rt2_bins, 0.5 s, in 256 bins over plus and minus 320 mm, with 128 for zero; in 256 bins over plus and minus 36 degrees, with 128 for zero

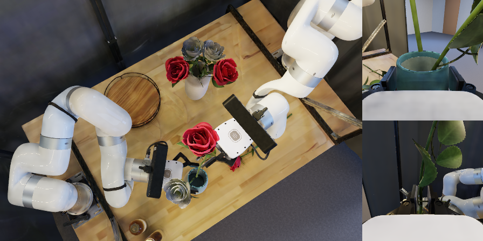R -179 108 413, -8 100 6, 100 8 3, 17. L -204 123 183, -65 -76 -3, -76 65 0, 78. Camera -252 230 1258, 23 -15 -96, -55 -84 0

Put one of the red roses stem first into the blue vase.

0 131 133 117 115 137 129 255 128 128 128 128 128 128 64
